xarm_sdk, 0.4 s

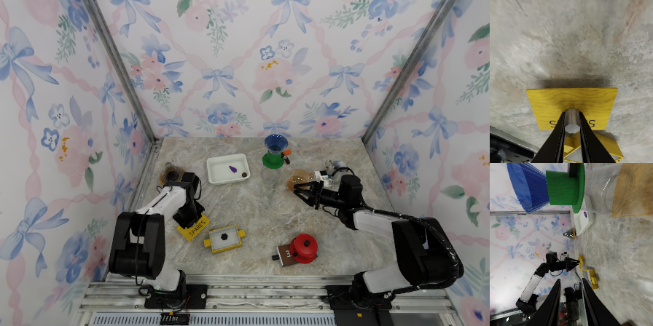R 332 -120 157, 41 89 -20, -10 -17 -98, 30. L 249 286 40, 1 2 -100, 76 -65 0, 18. Camera -120 83 879, 63 0 -78, 0 -100 1
right.set_servo_cartesian([331.6, -120.0, 157.2, -101.3, 0.9, -25.2])
right.set_gripper_position(277)
left.set_servo_cartesian([248.8, 286.2, 40.2, -179.7, -1.0, 49.3])
left.set_gripper_position(161)

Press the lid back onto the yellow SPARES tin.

right.set_servo_cartesian([331.6, -120.0, 157.1, -101.4, 1.0, -25.2])
right.set_gripper_position(279)
left.set_servo_cartesian([233.0, 246.2, 97.9, -177.9, -1.7, 39.6])
left.set_gripper_position(0)
